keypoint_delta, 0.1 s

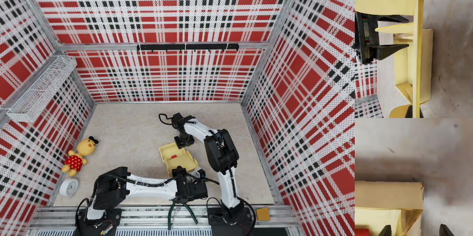R 32 837 475, -2 100 5, 93 0 37, 50. L 5 780 316, -6 52 85, 18 84 -50, 2. Camera 875, -1 77 64, 100 1 0

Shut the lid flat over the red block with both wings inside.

R499508504504499502495499499 L500500500499496502501504498
